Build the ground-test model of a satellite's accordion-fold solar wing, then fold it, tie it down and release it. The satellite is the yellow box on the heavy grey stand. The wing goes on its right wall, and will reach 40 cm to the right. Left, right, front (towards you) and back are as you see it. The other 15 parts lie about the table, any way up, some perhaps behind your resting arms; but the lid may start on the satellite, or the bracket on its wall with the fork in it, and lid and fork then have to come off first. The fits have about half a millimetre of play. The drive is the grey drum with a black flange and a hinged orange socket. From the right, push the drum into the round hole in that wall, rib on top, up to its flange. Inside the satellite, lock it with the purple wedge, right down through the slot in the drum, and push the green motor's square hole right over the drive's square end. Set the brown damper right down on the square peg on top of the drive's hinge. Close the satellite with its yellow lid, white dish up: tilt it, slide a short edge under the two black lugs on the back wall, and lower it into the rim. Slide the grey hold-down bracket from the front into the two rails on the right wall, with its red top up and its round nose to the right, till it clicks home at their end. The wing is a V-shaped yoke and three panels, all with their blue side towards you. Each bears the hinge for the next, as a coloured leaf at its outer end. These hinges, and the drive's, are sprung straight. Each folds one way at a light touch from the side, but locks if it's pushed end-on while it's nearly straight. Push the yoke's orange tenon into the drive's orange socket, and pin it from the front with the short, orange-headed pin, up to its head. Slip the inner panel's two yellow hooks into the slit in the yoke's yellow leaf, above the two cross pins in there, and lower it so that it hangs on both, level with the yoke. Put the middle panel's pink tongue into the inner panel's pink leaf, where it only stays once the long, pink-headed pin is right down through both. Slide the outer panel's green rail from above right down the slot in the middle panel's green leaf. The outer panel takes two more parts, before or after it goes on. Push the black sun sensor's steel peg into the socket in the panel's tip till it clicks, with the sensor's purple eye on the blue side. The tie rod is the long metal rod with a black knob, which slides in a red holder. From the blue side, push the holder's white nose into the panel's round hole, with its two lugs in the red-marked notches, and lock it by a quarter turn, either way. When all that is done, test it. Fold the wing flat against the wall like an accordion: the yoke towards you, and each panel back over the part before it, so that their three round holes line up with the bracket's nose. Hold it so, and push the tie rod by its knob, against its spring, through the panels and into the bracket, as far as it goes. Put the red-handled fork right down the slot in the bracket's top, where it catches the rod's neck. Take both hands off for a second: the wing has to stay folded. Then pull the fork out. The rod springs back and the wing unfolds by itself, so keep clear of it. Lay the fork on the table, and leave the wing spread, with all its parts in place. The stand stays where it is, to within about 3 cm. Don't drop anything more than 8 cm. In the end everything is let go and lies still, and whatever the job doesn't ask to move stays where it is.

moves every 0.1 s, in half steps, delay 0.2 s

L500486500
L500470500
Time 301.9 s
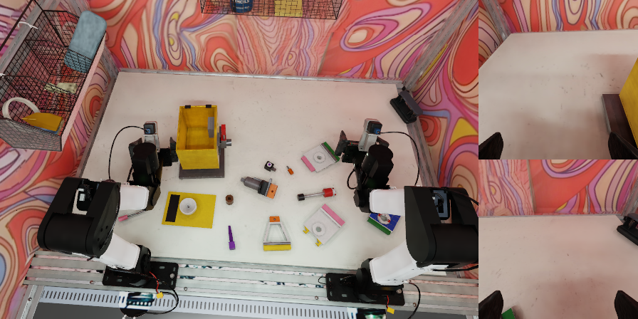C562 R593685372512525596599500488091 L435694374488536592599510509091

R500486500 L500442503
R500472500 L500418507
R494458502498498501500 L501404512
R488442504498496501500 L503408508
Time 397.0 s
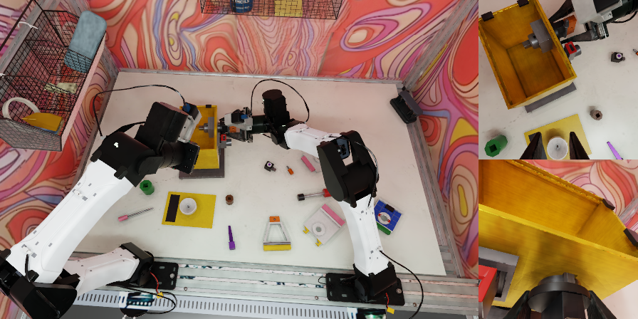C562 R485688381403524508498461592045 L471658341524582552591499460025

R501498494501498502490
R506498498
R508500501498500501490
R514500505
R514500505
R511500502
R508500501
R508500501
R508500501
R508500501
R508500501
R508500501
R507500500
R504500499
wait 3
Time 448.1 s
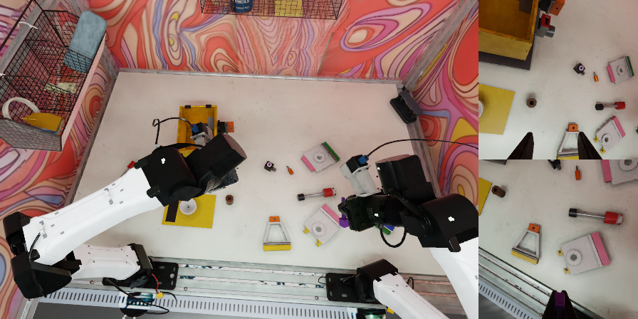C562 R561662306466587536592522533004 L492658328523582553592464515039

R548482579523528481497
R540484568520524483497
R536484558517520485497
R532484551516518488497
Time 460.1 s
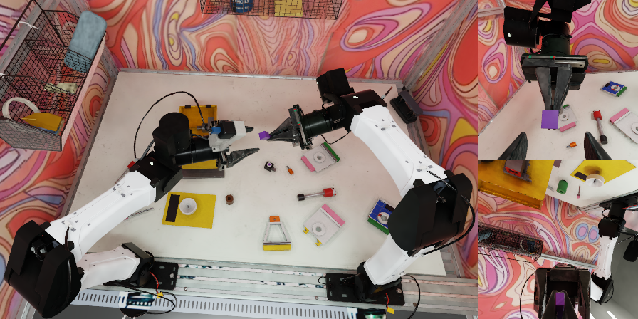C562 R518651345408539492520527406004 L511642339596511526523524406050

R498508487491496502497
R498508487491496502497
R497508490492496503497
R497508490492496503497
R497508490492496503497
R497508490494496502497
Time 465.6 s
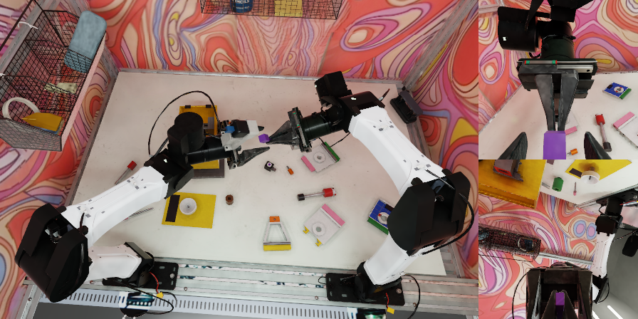C562 R518652343408537489521524405004 L517644342596511527524524406050

hold
hold
L500502500500500500460
L500502500500500500460
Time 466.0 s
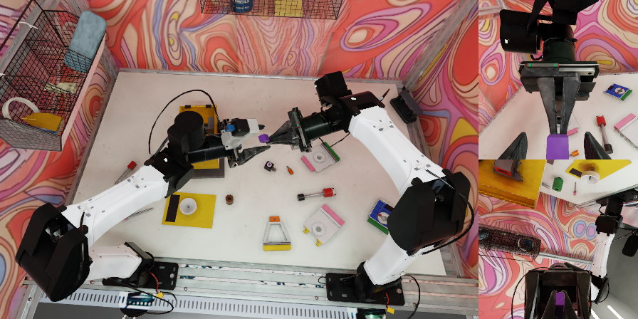C562 R518652343408537489521524405004 L517644342596510527524524406050

L500500500500500500469
L500500500500500500486
L500500500500500500486
L500500500500498500486
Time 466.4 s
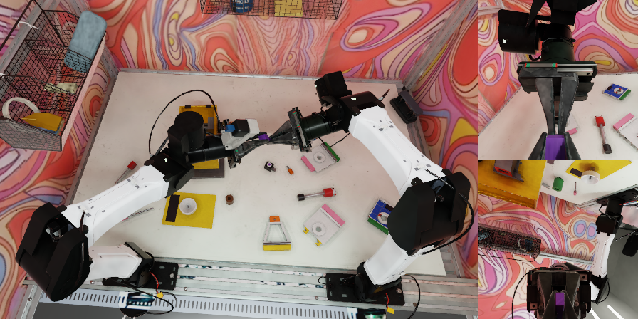C562 R518652343408537489521524405004 L518644342596510526523524406015

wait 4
R500500500499500498524
R500500500500500500524
R500500500500500500517
hold
hold
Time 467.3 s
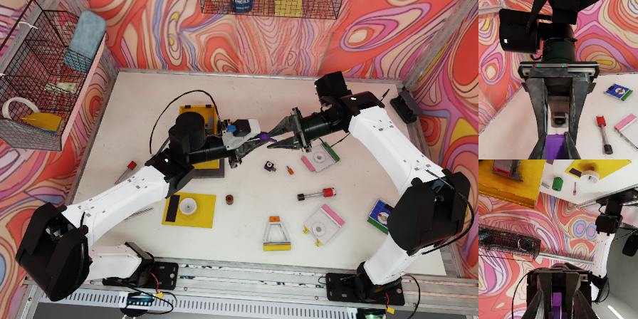C562 R518652343408537489521524405026 L518644342595510528525524406015

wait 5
L499500496
hold
hold
hold
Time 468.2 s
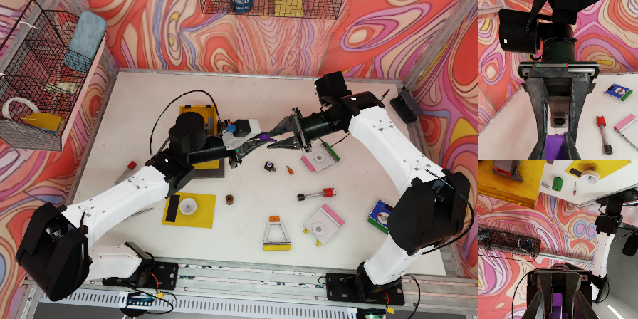C562 R518652343408537489521524405026 L518644342596510527524524406015

hold
hold
hold
hold
L498504501
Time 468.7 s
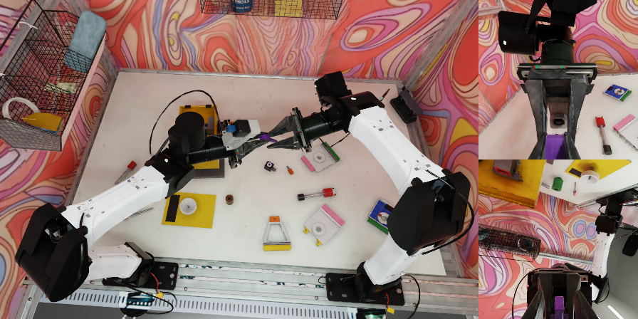C562 R518652343408537489521524405026 L518644341596510527524524406015

L498504501
R515492504 L498504501
R529486506 L497504502
R542474506 L497502502
R548464512 L497502502
R539466506 L494508529500498510490
R528468497 L492516556500496520490
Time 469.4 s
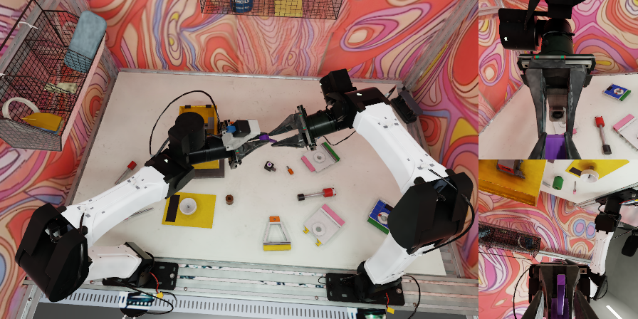C562 R521649344408537490521526406026 L518644341596510527524524406015

R516474491494498499500 L488522581498494531490
R510476493494498499500 L485534591496494538490
R508484497494500499500 L487542569492498536490
R506492501 L477554564487500537490
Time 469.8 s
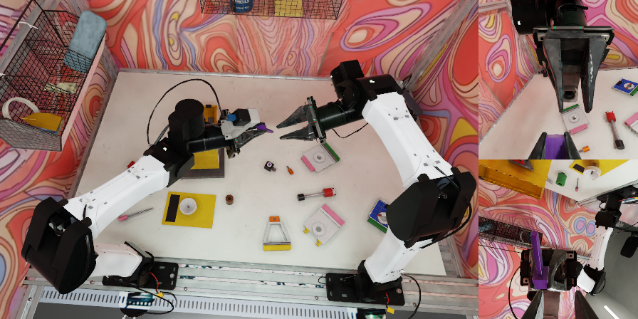C562 R525643344408537490522527406026 L516643350594516530525528407015

R505498504494502499500 L472558563484502539490
R506500505 L474550552487502532490
R506500505 L465550551485502533490
R506500505 L459554545482506536490
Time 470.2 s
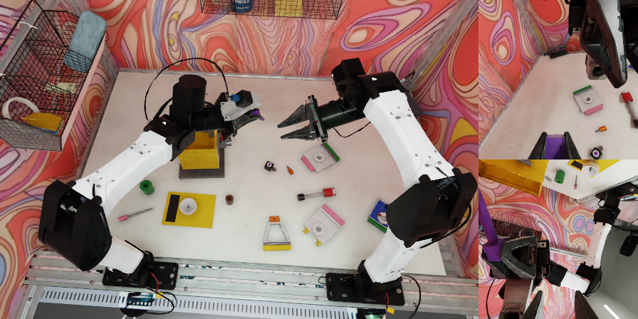C562 R525642344408537489522527406026 L513646362590530532523529407015

R505500506 L466546538484506529490
R505500506 L455550533480506530490
R505500506 L447556526475508531490
R505500506 L435552533474510532490
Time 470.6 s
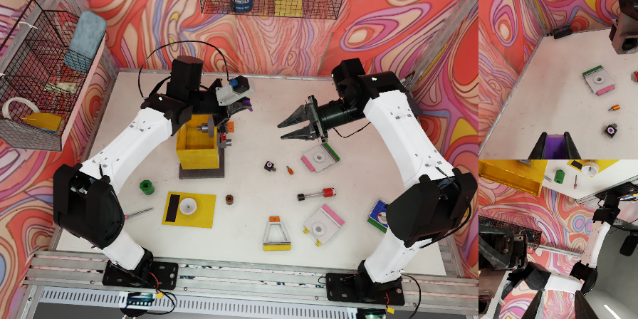C562 R525642344408537489522527406026 L507649371585543532520529407015

R505500506 L425552530471512531490
R505500506 L421556514467514529490
R505500506 L422554498463516524490
R504502505 L419554485461518521490
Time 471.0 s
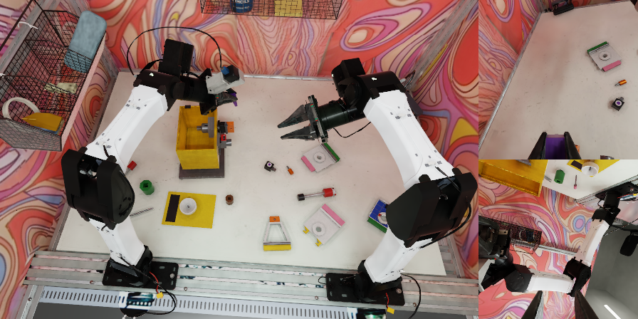C562 R525642344408537489522526406026 L497652380578556528516526405015

L425550476460518517490
L446542468466516511490
L459540461466514505490
L466536461470514503490
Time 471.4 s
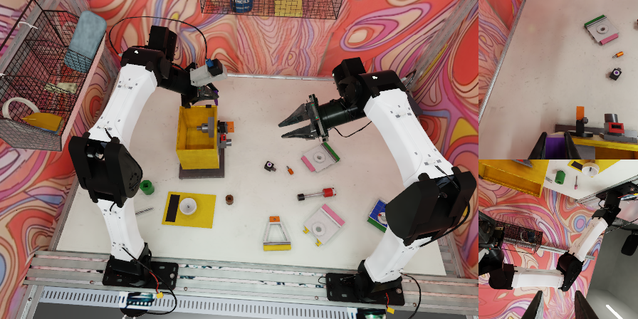C562 R525642344408537489521526406026 L484656385572566520510518402015

L469530471473512500490
L475534476474510499490
L487536475476508498490
L495534476480506497490
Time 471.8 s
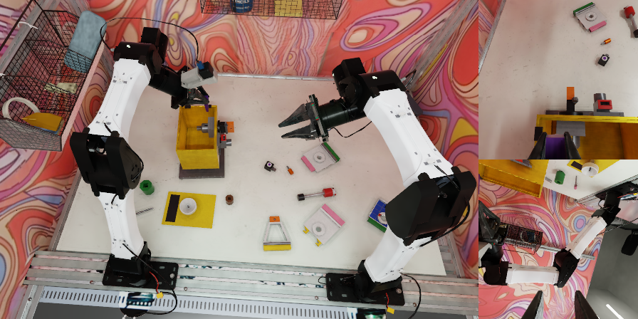C562 R525642344408537489521525406026 L478659383571570512506511401015

L499530478482504496490
L499534481482504496490
L498530484485504496490
L501528487488502497490
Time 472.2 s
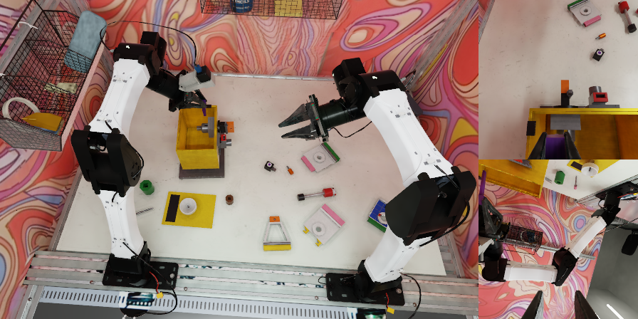C562 R525642344408537489521525406026 L476663381570571508504507400015

L501526487486502495490
L501520487488502497490
L501510487489502496490
L501510487489502496490
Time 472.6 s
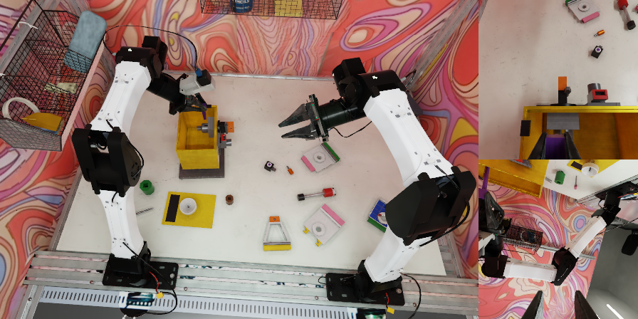C562 R525642344408537489521525406026 L476665381570571506503506400015

L501510487489502496490
L502510486489502496490
L501510484489502496490
L501510484486502495490
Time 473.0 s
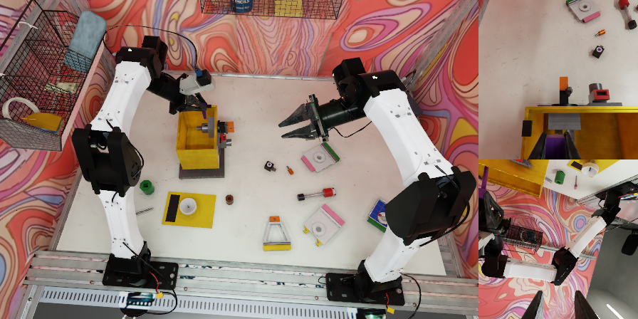C562 R525642344408537489521525406026 L476665381570571507503506400015

L501506484488502497490
L501506484489502496490
L501506484489502496490
L501506484489502496490
L501506484488502497490
L501506484486502495490
L501506484488502497490
L501506487489500496490
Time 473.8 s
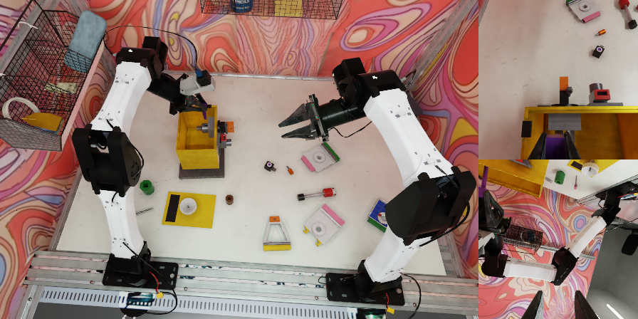C562 R525642344408537489521525406026 L476666381570571506503506400015

L499506488490500497490
L499506488490500497490
L499506488490500497490
L499506488490500497490
L499506488490500497490
L500504490490500497490
L500504490490500497490
L502504489490500497490
L500506490490500497490
